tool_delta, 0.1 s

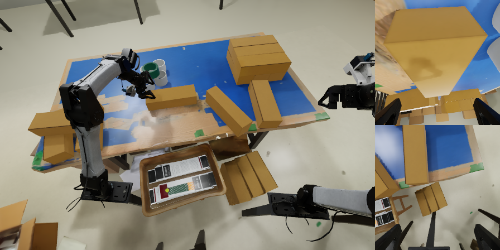R 469 413 326, 4 88 46, 100 -1 -8, 95. L -217 598 598, 49 85 19, -16 -13 98, 93. Camera 720, -4 85 53, 100 5 0

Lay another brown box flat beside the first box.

R500500500 L531487457497511503501
